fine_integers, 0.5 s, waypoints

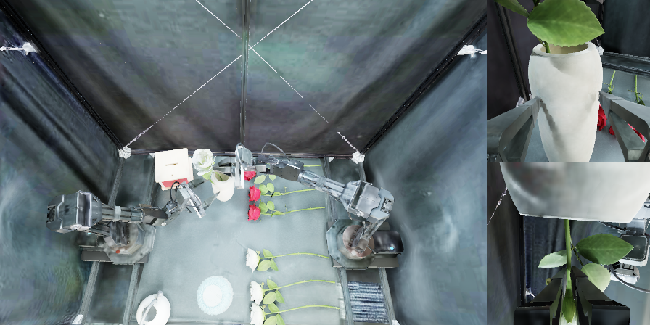R 211 101 313, 1 99 -12, -100 1 -6, 2. L 177 115 211, 59 -81 -2, -81 -59 -1, 61. Camera -175 4 1149, 44 -1 -90, 2 -100 2
21096,10054,31261,-13176,12590,11004,229,17698,11457,21099,16698,-8626,16538,6100

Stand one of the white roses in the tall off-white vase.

21006,9775,29655,-13234,12742,11140,0,17678,11446,21093,16692,-8638,16534,6100
